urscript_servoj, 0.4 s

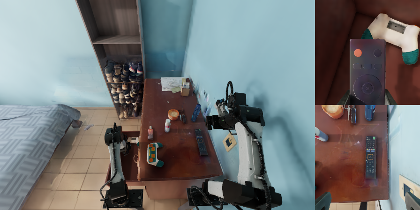R joints -14 77 98 -85 -7 -10, 270 -274 305, 45 1 -89, -3 -100 -2, 94. L joints 14 164 73 29 -1 -3, 428 340 -268, 45 12 -88, 30 -95 2, 39. Camera -96 43 839, 70 -1 -72, -2 -100 0
servoj([-0.2385, 1.3394, 1.7025, -1.4798, -0.1150, -0.1781]) # right
rq_move(0) # right
servoj([0.2477, 2.8662, 1.2753, 0.5036, -0.0102, -0.0602]) # left
rq_move(150) # left

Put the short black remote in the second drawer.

servoj([0.2795, 3.0870, 1.3779, 0.6053, -0.0440, -0.0828]) # left
rq_move(180) # left
